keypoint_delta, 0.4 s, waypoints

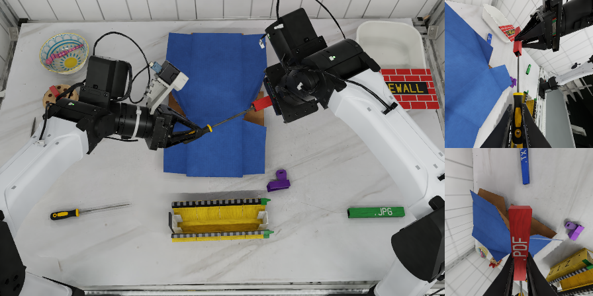R 106 648 394, -16 91 37, 38 41 -83, 19. L -53 653 323, 91 41 3, 32 -65 -68, 15. Camera 846, 0 91 40, 100 0 0

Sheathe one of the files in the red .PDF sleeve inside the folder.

R472499486484506474471491506 L536495518498506512508485494
